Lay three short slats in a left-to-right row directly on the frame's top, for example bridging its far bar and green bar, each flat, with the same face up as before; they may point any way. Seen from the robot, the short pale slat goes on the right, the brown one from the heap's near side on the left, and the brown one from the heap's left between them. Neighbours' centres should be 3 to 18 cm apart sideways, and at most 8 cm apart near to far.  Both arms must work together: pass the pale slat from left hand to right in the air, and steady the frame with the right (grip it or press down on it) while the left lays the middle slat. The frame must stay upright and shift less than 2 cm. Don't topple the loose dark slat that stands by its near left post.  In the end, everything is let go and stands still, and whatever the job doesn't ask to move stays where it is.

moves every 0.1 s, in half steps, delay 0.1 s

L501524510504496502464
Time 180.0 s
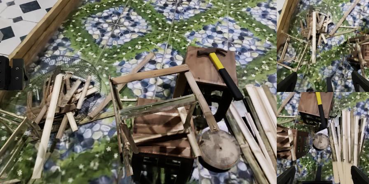C554 R600600338498589545600500503094 L421597328496587549600501507094

L502550522508494503464
L500590540516486505481
L500602562529482511500
L499606578541476514500
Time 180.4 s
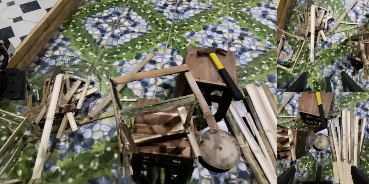C554 R600600338498589545600500503094 L423615330495589545600501509059

L491600596549472515500
L486592605555470515500
L484586611557468515500
L485586615557468515500
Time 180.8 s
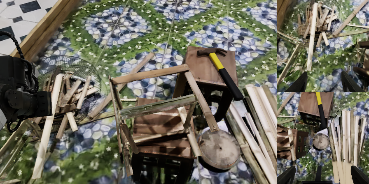C554 R600600338498589545600500503094 L424638336487585551598505517059

L487592617557468515500
L487596613555468515500
L488590611559468516500
L488584607561468514500
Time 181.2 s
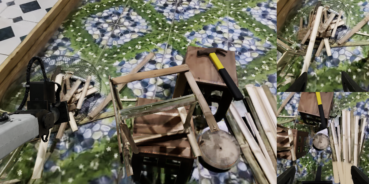C554 R600600338498589545600500503094 L425664347475577558596510528059

L487582599563468514500
L488578585559472510500
L489574573554478507500
L488562561548482504500
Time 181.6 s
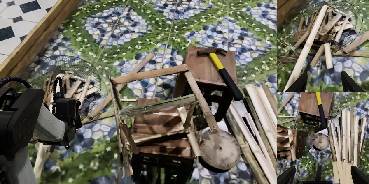C554 R600600338498589545600500503094 L424689354464568564591513538059

L492552560542488502500
L495536556540490502500
L498532546534492501500
L497526534528494501500
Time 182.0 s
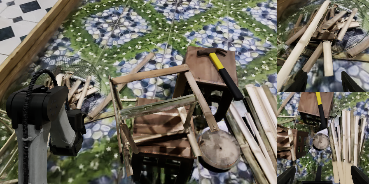C554 R600600338498589545600500503094 L423705357460562568590511543059

L500522526522494500500
L498510522520496500500
L498502520516496499500
L498494518514496499500
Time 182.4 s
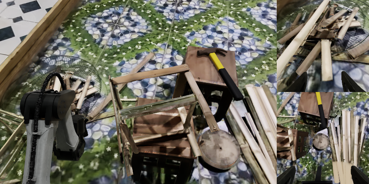C554 R600600338498589545600500503094 L423712359460558571590508544059

L498490518512496501500
L499490516512496501500
L499492514510496501500
L499494512510496501500
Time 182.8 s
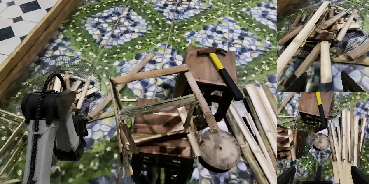C554 R600600338498589545600500503094 L423711360460557572590507544059

L497494510508496501500
L497496510508496501500
L497496510508496501500
L499494510508496501500
L497496510508496501500
L497496510508496501500
L497496510508496501500
L497494510508496501500
L497494510508496501500
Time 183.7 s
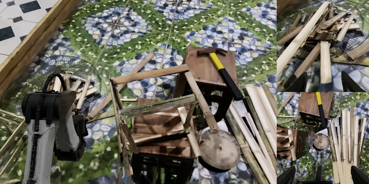C554 R600600338498589545600500503094 L423711360460557572590507544059

L497494508508496501500
L497496508506496501500
L497496506506496501500
L497496506506496501500
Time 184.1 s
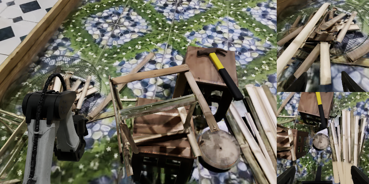C554 R600600338498589545600500503094 L423711360460556573590507544059

L497496506506496501500
L497496506504496500500
L497496506504496500500
L497496506504496500500
L497496506504496500500
L497496506504496500500
L497496506504496500500
L500498504
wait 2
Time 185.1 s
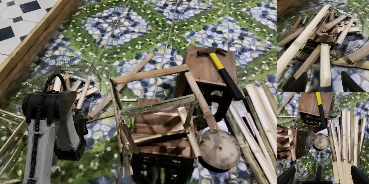C554 R600600338498589545600500503094 L423711361459555573589506546059

hold
hold
L500518502
L500532504
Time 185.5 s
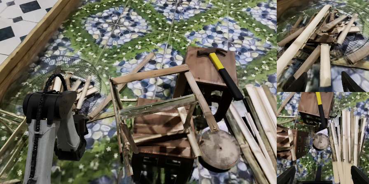C554 R600600338498589545600500503094 L423711361458554573589506546059

L497542506
L497542506
L497532508
L497526510504500498500
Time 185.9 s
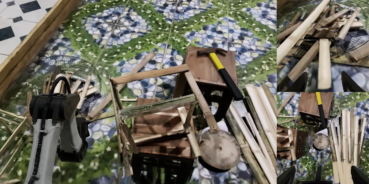C554 R600600338498589545600500503094 L423719362458555572589506546059

L495516506
L495510506
L498502504
L498500504
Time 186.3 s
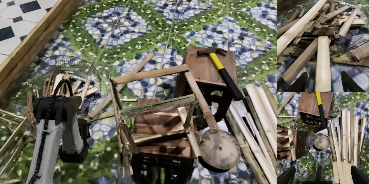C554 R600600338498589545600500503094 L423722362458555573589506546059

L498498502502502500495
L496500500502502500495
L496500500502502500491
L498500500500502500491
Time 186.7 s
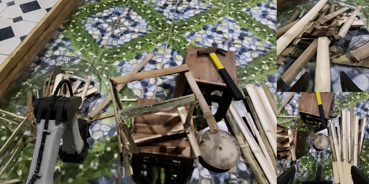C554 R600600338498589545600500503094 L423722362458554573589505546053

L498500502500502500491
L498498502500502500491
L498498502500502500491
L498498502500502500491
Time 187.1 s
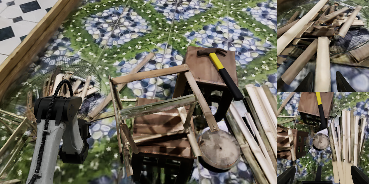C554 R600600338498589545600500503094 L423722362458554573589505546039

L498498502500502500491
L498498502500502500491
L500498502500502500491
L502498502500502500491
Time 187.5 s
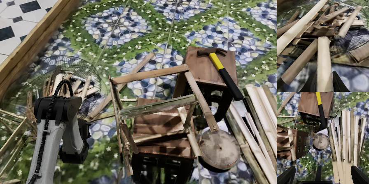C554 R600600338498589545600500503094 L423722362458554573589505546029

L502498502500502500495
L502498502500502500495
L502480502500502500495
L502460502500502500506
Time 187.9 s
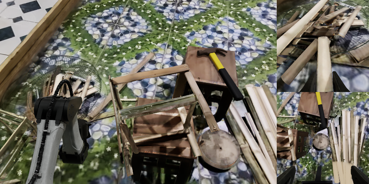C554 R600600338498589545600500503094 L423722362458554573589505546029

L504418500500506500500
L506374503502510500500
L515336507506530501500
L522324506506548501500
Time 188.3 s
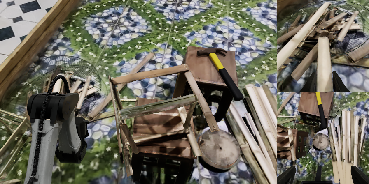C554 R600600338498589545600500503094 L423711361460553575590505544029

R482498500502490500495 L526328496502562502500
R466496499506480503495 L533334489498570504500
R434492500510462505491 L545340486495576506500
R406486497515448507491 L554348477493580505500
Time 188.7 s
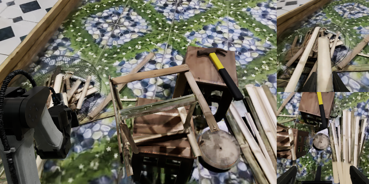C554 R598600338497589545600500507088 L423679362477546586597504524029

R386478497521436510491 L559362465489582505500
R382474497523434512491 L562378456484582504500
R382474497525432512491 L567386452480584504500
R380476499525432514491 L572376457482584504500
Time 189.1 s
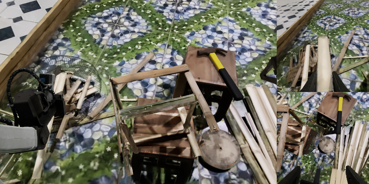C554 R583599338481586547594502535075 L426650361504541591599508492029

R380476497523430514491 L585376450484588502500
R380472497525430514491 L600380439486590501500
R378470497525430514491 L617398429486590499500
R378474499523430514493 L630404422486590499500
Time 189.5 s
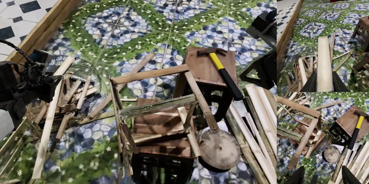C554 R566597337462581545577501564062 L434626361533543584589514457029

R377476501521430514500 L649416415490588497500
R377476503521430516500 L663418411494588497500
R381470503525428516500 L677442406492588497500
R384466499526428519500 L679454406492584497500
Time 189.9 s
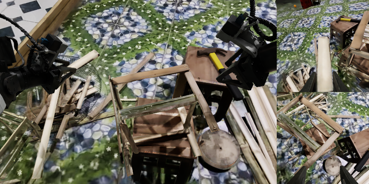C554 R549598337445577534552499585057 L454612355561545565566517426029

R390470500526430519500 L671472412492576497500
R392480496524432518500 L660486417492570497500
R402490497522438518500 L637488426492560497500
R412496496520442518500 L620484437494552495500
